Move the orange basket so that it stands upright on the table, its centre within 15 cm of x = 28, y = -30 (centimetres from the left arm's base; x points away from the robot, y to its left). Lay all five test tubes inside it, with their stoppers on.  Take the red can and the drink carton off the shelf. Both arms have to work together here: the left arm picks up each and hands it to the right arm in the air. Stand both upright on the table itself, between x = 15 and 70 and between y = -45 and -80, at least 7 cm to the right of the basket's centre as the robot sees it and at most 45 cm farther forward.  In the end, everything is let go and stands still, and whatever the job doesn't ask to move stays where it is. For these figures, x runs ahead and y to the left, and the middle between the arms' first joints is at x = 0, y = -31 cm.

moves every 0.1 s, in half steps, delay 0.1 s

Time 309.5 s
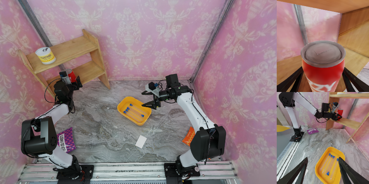C551 R507646355406533504502495600075 L388652408481506598598500519092

R495514497487496498500 L505494505
R496512499490496500500 L505496505
R496510499492498500500 L503498504
R498504498
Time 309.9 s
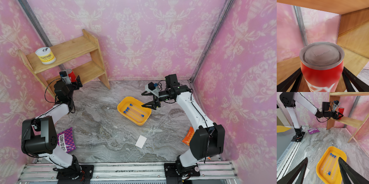C551 R507647354406534502501498600075 L389651409482504598598500518092

hold
hold
hold
hold
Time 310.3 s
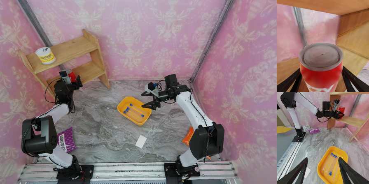C551 R507647354406534501501500600075 L389651409482503598598500518092

hold
R500500502500500500516 L500502500498500500460
R500500500500500500516 L500500500498500500460
R500500500500500500509 L500502500498500500475
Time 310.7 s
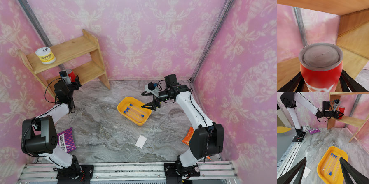C551 R507647354406534501501500600087 L389651409482503598598500518065

L500502500498500500491
L500502500498500500491
L500502500498500500491
L500500500
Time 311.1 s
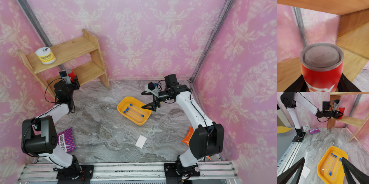C551 R507647354406534501501500600091 L389651409482503598598500518057

L500498500
L502494498
L501488496
L504484479
